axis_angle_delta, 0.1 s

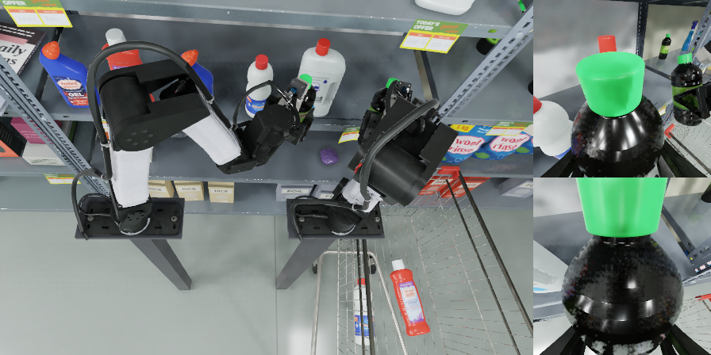R 264 -360 -267, 79 -14 -60, -19 -98 -3, 67. L 253 -135 -201, 81 -53 -24, -55 -83 -2, 67. Camera -253 10 476, 42 -9 -90, -2 -100 9

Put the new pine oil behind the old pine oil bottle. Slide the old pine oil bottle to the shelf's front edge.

right position: 0.9 -0.6 2.1; rotation: -0.47 -0.88 -0.02 4.0; gripper: 2.7
left position: 0.1 -0.2 0.2; rotation: -0.94 -0.35 0.03 0.4; gripper: 2.6
